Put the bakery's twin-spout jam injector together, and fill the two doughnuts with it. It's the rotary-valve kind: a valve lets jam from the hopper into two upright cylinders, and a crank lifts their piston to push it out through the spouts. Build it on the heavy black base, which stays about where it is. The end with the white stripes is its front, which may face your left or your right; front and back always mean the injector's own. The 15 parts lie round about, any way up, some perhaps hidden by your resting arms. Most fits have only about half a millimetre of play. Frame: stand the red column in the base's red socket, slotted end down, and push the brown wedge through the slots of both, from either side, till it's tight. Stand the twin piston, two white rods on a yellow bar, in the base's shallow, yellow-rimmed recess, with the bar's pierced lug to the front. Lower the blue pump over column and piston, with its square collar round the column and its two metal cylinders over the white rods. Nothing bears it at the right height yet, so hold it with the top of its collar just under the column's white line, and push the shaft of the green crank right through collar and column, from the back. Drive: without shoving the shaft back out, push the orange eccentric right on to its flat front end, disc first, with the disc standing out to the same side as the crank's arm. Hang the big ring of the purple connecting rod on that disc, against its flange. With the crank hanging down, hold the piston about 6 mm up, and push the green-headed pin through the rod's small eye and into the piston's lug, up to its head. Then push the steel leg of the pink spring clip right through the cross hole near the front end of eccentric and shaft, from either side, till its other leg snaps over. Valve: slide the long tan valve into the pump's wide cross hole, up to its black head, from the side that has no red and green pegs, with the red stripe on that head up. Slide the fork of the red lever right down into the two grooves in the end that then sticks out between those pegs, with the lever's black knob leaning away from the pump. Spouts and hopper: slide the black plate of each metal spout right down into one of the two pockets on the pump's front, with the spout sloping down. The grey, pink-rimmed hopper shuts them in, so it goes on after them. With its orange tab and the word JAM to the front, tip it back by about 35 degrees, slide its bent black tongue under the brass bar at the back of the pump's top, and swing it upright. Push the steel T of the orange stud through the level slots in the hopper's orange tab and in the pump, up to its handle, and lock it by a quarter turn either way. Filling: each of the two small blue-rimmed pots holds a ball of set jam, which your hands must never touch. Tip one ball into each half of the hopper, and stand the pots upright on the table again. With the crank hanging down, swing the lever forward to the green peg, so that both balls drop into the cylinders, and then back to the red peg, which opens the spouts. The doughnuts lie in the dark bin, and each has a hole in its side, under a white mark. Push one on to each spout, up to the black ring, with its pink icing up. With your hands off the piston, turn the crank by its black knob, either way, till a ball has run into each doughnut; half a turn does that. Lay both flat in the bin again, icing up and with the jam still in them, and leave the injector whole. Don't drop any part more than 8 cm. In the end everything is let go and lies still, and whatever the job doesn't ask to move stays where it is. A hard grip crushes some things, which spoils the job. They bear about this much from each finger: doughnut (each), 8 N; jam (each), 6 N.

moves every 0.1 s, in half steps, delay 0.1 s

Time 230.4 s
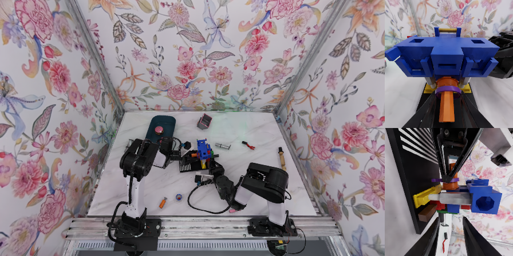C551 R527705357473518595501402519040 L509708369596525511512498401042

hold
hold
hold
hold
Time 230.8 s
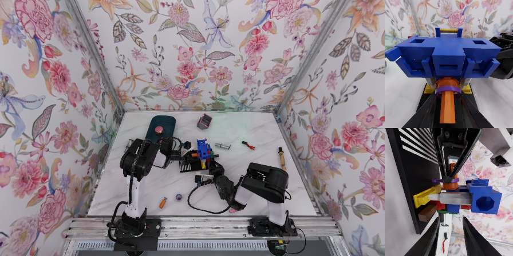C551 R527705357473518595501402519040 L510708369596525511512497401042

hold
L504500502
L508500501498500501490
L508500501
L506500501
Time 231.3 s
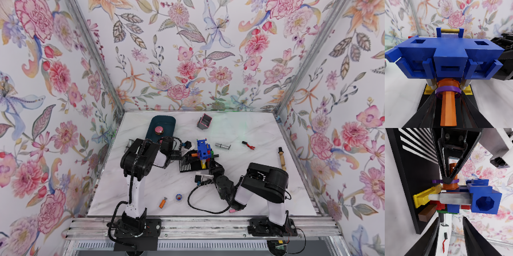C551 R527705357473518595501402519040 L511708370596525511512497401042

hold
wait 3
L504502499
L510502500
L516500501
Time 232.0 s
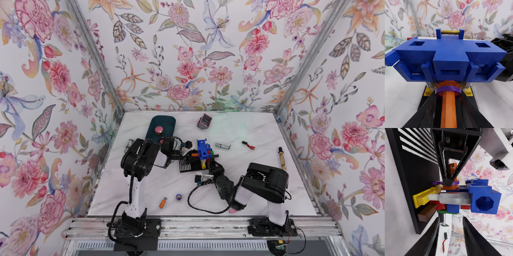C551 R527704357473518595501402519040 L511708370596525511512497401043

L516500501500500500490
L508502501
L506500501
L506500501
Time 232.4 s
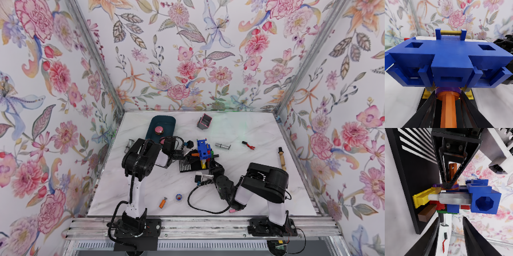C551 R527704357473518595501402519040 L513708370596526511513496401043

L506500501
L506500501
L506500501
L506500501
L504500499
hold
L504500499
L504500499
hold
L504500499
L500500500502500499520
L497500502500500500520
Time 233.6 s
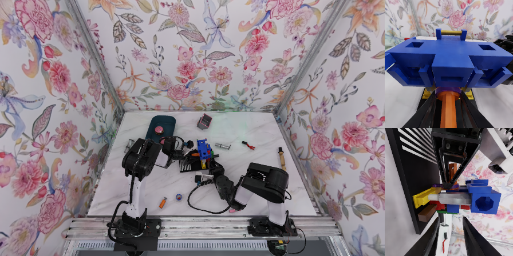C551 R527704357473518595501402519040 L513708370596525511513496401043

L490498500500500500518
L480494500
L468492497
L461490492
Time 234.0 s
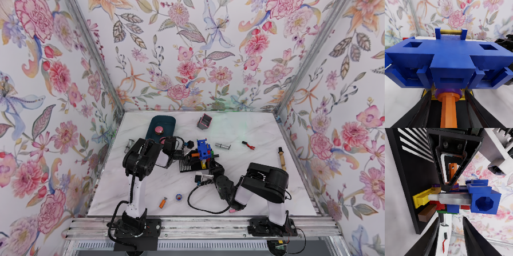C551 R527704357473518595501402519040 L513708370596526511513496401061

L463488491
L466484485
L470480480
L470478480
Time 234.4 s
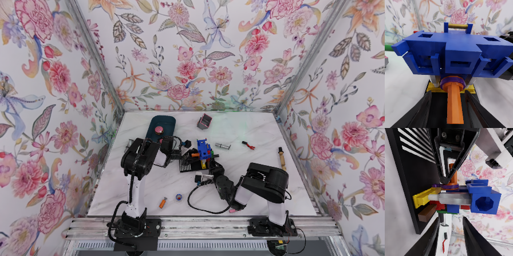C551 R527704357473518595501402519040 L509709371596526513514495401061

L468478481
L468478481
L469478479
L473480478
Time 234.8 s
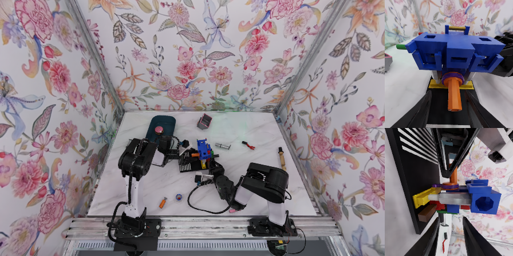C551 R527704357473518595501402519040 L506708371596526513514496401061

L480480480
L485482481
L487484483
L487482483
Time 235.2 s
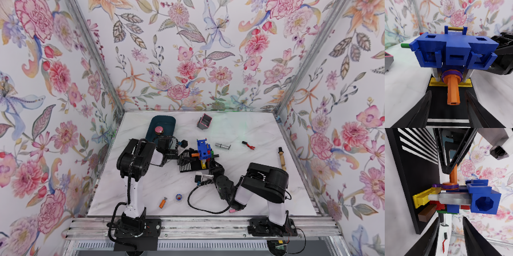C551 R527704357473518595501402519040 L505708371596527512514495401061

L487482483
L490484487
L494490492
L498498494
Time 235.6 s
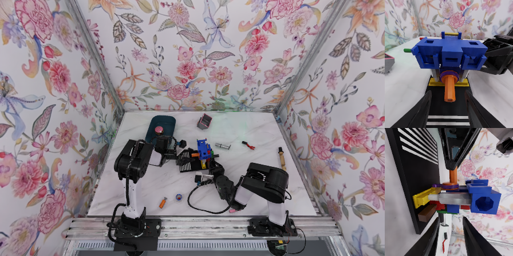C551 R527704357473518595501402519040 L503705369596525511512496401061

L499502496
hold
hold
hold
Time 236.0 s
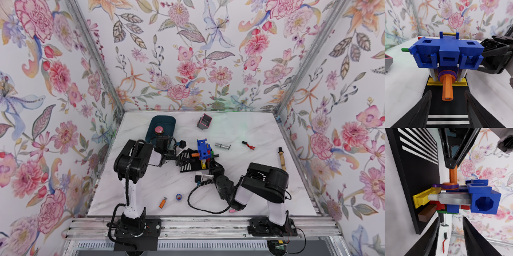C551 R527704357473518595501402519040 L503706368596525510512495401061

hold
L479496499501498502500
L459492496501496502500
L434488493502488506472
L422484487504482512472
L446492486501486512484
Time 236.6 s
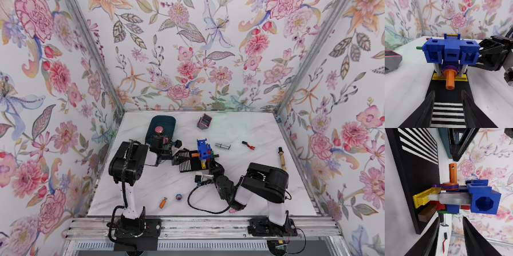C551 R527704357473518595501402519040 L494703368595527517518498402034

L445500481501486514500
L437512480498482517500
L424516473496478518500
L415514474497476520500
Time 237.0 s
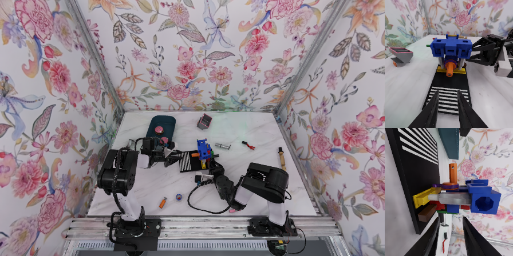C551 R527704357473518595501402519040 L484700365591531526527501404034

L417518473496478518500
L419524469493480518500
L416534476489480516500
L415538482487480513500
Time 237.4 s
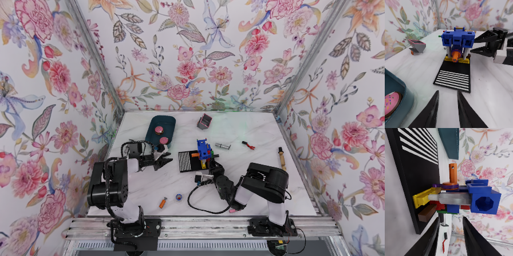C551 R527704357473518595501402519040 L470699362585537538539505408034

L417540487486482508500
L421546495486482508500
L431548502486484508500
L440548508486486508500
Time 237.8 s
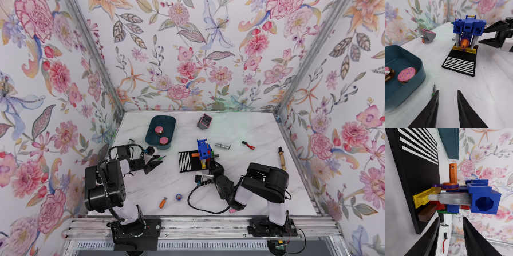C551 R527704357473518595501402519040 L456704361578541547550502414034

L450542510488488507500
L464532509492492506500
L470528507492492506500
L474528505492492506500
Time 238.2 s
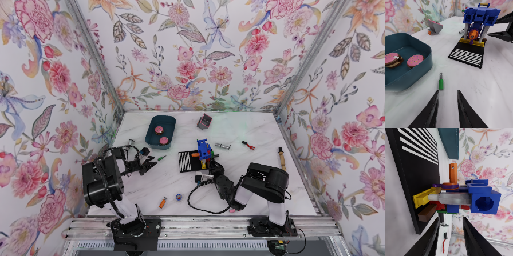C551 R527704357473518595501402519040 L450708362575544550555502416034

L474530505489492506500
L476530505489492506500
L478528504491492504500
L479526506491494504500
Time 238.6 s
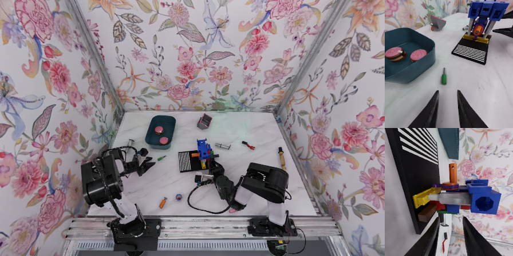C551 R527704357473518595501402519040 L447710362572547552558501419034

L478526507491494504500
L479528506491494504500
L482522506492494503500
L488518507494496502500
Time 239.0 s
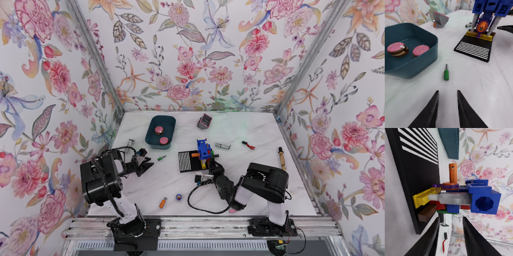C551 R527704357473518595501402519040 L444711362570548553560501420034

L492516506494498502500
L494516505
L494516505
L494516505
L494512505
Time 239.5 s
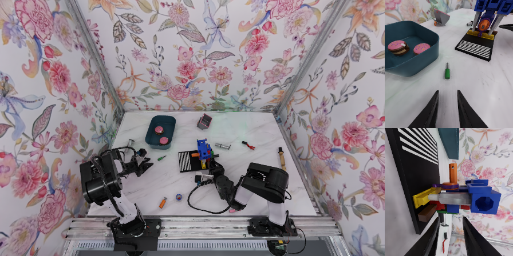C551 R527704357473518595501402519040 L444713362569550553561500420034

L495506504
hold
hold
hold
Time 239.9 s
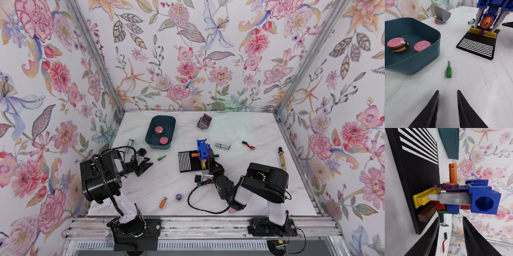C551 R527704357473518595501402519040 L443713362568551553561500421034

hold
L513508507500502500500
L527516515503502500500
L534522522
L538522524
L530518520504498499500
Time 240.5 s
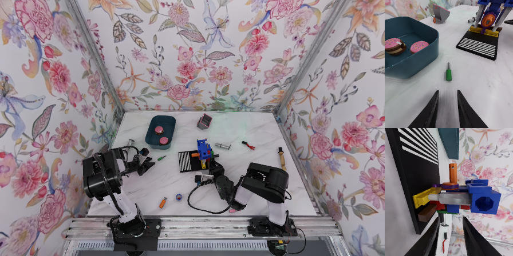C551 R527704357473518595501402519040 L447716365569551551559501419034

L523514520
L521512517
L519512515
L518510511
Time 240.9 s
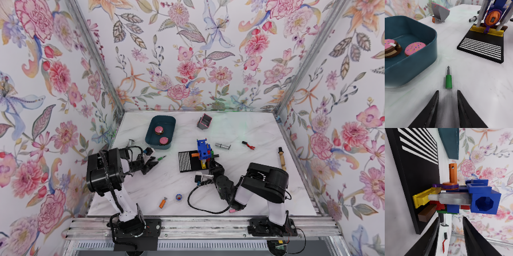C551 R527704357473518595501402519040 L450718368569550553560502420034

L512508506
L514508505
L516510505
L520510503
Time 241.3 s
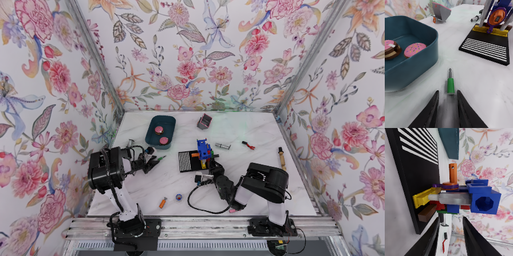C551 R527704357473518595501402519040 L451719370568550553560503420034

L516508501
L512504499
L508504497
L509504496
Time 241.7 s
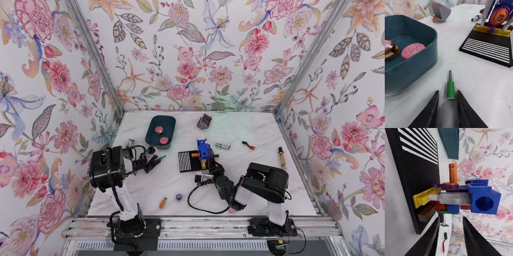C551 R527704357473518595501402519040 L452720370568550554560503420033

L510504493
L510504493
L508504494
hold
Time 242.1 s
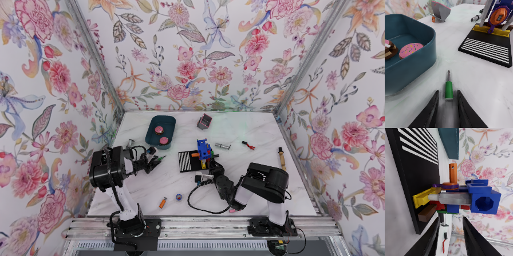C551 R527704357473518595501402519040 L453720370569550553560502420033

hold
hold
hold
L497500500500500500467
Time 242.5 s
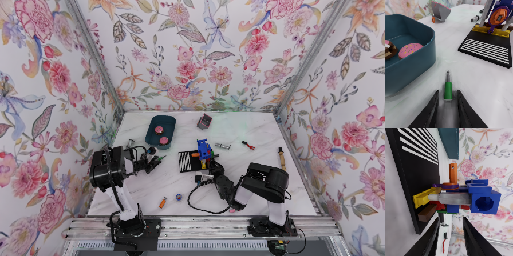C551 R527704357473518595501402519040 L453720370568549554561502421033

L497500500500500500467
L496488498500500500486
L495476496500500500489
L488460491500500500489
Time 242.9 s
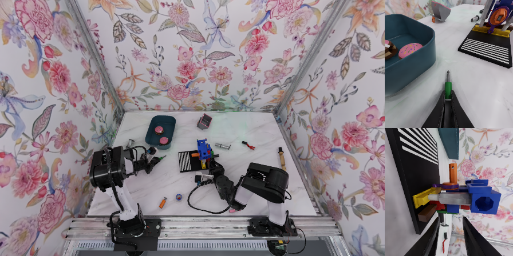C551 R527704357473518595501402519040 L453720369569550553561502420012

L482444486500500500489
L483450491
L488464497
L497480500
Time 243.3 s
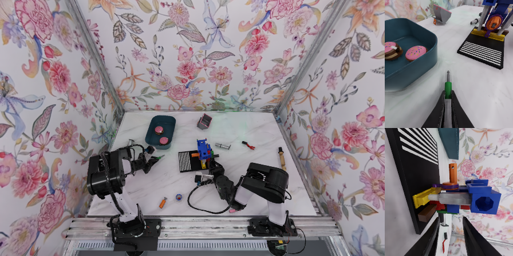C551 R527704357473518595501402519040 L451715368568551554562501421012

L498482501
L496480505504504499490
L496480505506504501490
L496480505507502500490
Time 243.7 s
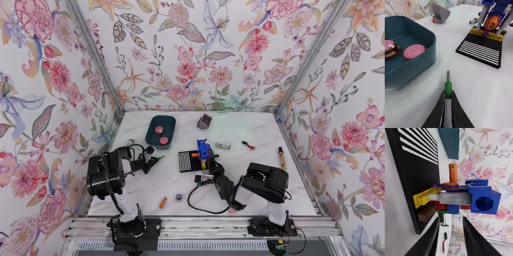C551 R527704357473518595501402519040 L451715367568551552561500421012

L498484504506502498490
L500488503
L501494502
hold
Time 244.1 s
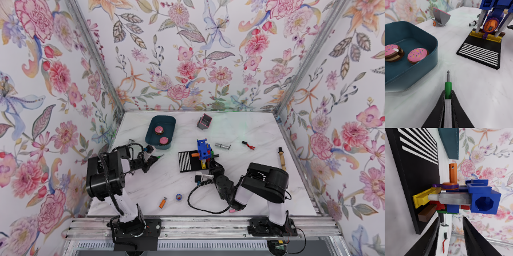C551 R527704357473518595501402519040 L451713368569550553560501420012

hold
hold
hold
L528490507502510499490
L556480510503522498490
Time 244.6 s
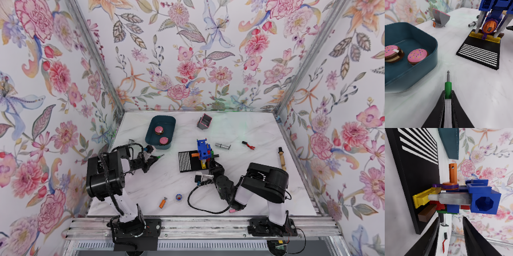C551 R527704357473518595501402519040 L451713368569549553560501420012

L571474514505528496490
L584480508502532493490
L587490502500532493490
L585500496497532492490
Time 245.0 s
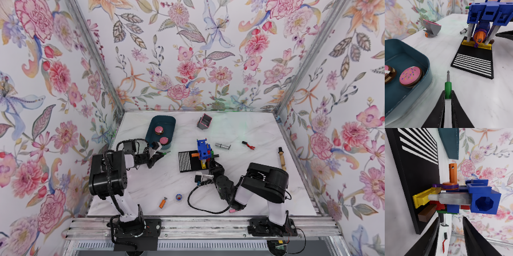C551 R527704357473518595501402519040 L463707372578545544546505412012

L588518490494532492490
L587530486491532492490
L586536484492532493490
L583542484494530492490
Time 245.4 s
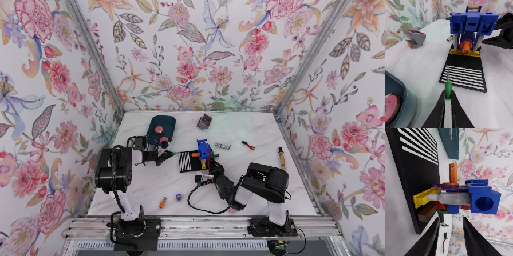C551 R527704357473518595501402519040 L477709371586543528530502405012

L573542484497528492490
L559540485496522495490
L549534488498516497490
L541528491500514497490
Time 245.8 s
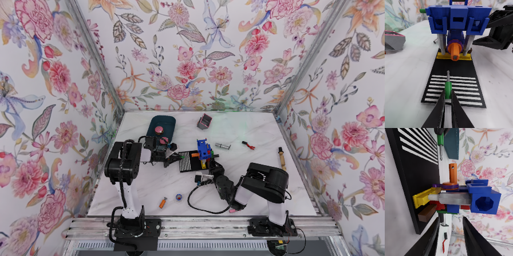C551 R527704357473518595501402519040 L487713368590541516518499402012

L537530492500512497490
L528528494498508497490
L524522495
L523518497
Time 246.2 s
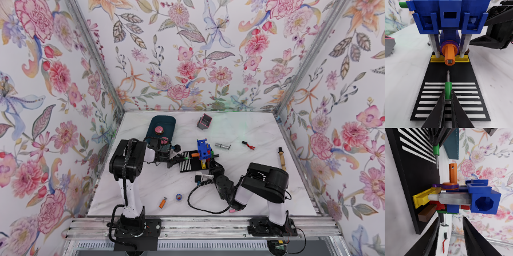C551 R527704357473518595501402519040 L492715368591540512513501401012

L524516499
L525520496
L523522497493500500490
L522524499494498502490
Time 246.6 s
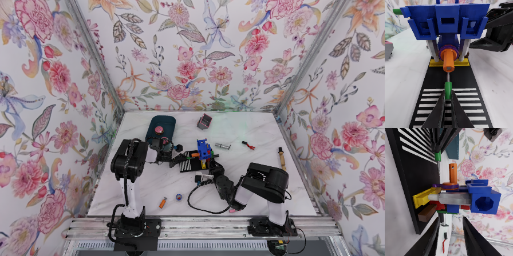C551 R527704357473518595501402519040 L495714368592538511511502401012

L516524498494498502490
L510524500494498502490
L504526499494496505490
L502528499494496505490
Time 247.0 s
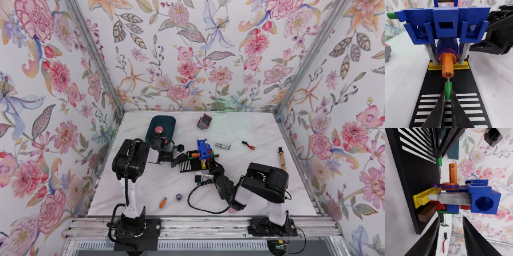C551 R527704357473518595501402519040 L497714368592538511511502401012

L502526499494496505490
L502526499494498505490
L500524497494498505490
L500518497
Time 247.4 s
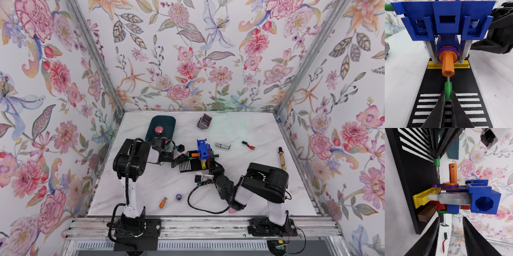C551 R527704357473518595501402519040 L497716368592539510511500401012

L500508500
hold
hold
hold
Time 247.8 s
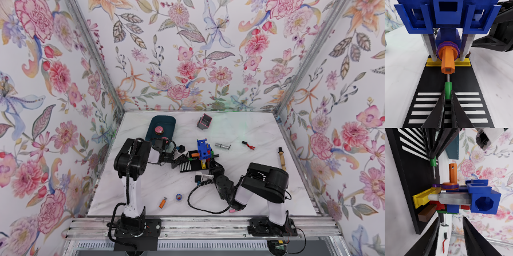C551 R527704357473518595501402519040 L497717368591540511512499401012

hold
R508498491494504512482
R517494482491508524482
R526494475487512535490
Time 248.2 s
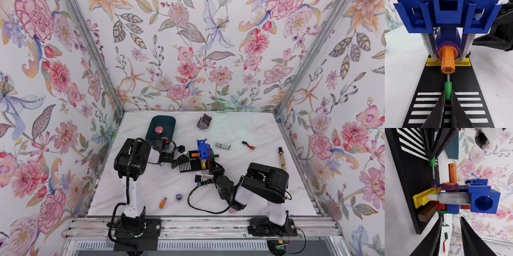C551 R528704357473518594506402521023 L497717368591540511512499401012

R528496471486514541500
R531502471483520543500
R535504473481522545500
R535506476482526546500
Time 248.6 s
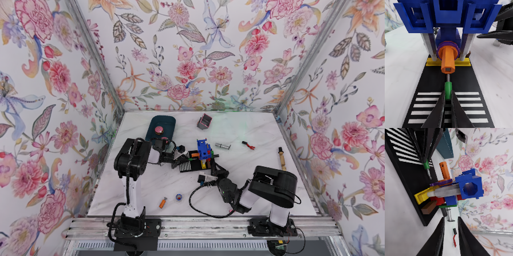C551 R530702352474519595528408527023 L497717368591540511512499401012

R537510479484528545500
R534514482484530542500
R532514483484532542500
R526512488488532544500
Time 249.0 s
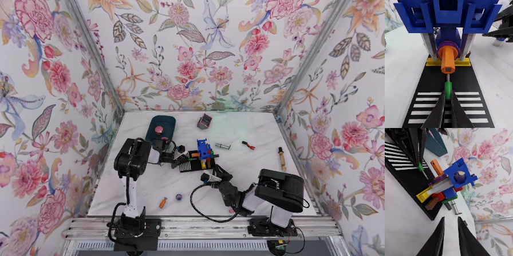C551 R533702349480521596551419529023 L497717368591540511512499401012

R521512491488534544500
R512514496491534544500
R503512498492532546500
R494514499494530545500
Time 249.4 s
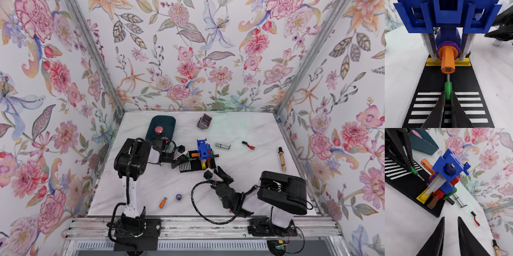C551 R534702348487522597572436524023 L497717368591540511512499401012

R491522502493528543500
R482530503492526542500
R478534504491522544500
R474536502490518546500
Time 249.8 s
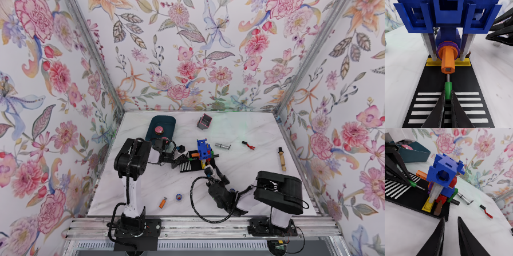C551 R529704349491523597588457518023 L497717368591540511512499401012

R474538502490516543500
R483530501492512529500
R483530501491510524500
R484528499491506522500
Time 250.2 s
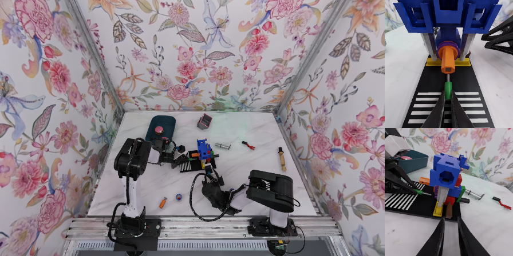C551 R525706349491525596596478514023 L497717368591540511512499401012

R482530499490504520500
R485530497491502514500
R485530497490502513500
R484530495491500512500
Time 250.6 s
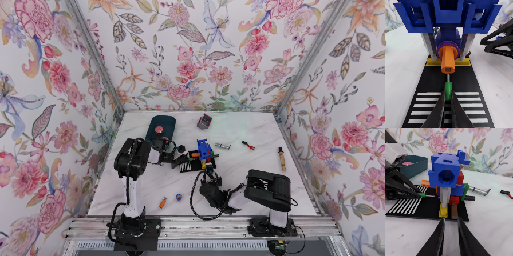C551 R523708350490527596599491513023 L497717368591540511512499401012

R482532496491500512500
R482532496491500512500
R485526497493500508500
R490520497
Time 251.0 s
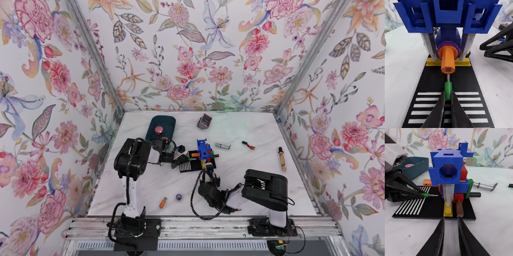C551 R520709350488529595599500513023 L497717368591540511512499401012

R496520495
R499520496497500492500
R499520496497500492500
R499520496497500492500
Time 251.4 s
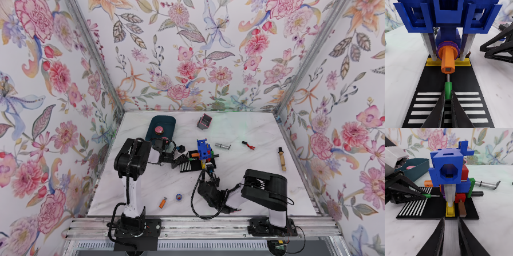C551 R520710350487529595599502513023 L497717368591540511512499401012

R500516497497500492500
R502510499498500494500
R502504499
hold
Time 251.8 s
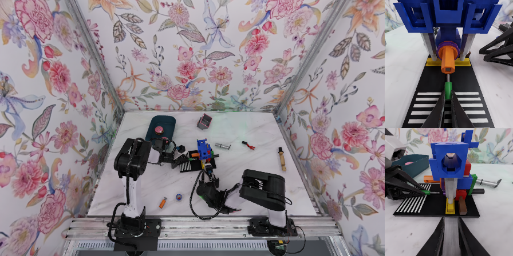C551 R520712349488531594599499513023 L497717368591540511512499401012

hold
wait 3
R501502512
R501504522
R500506533
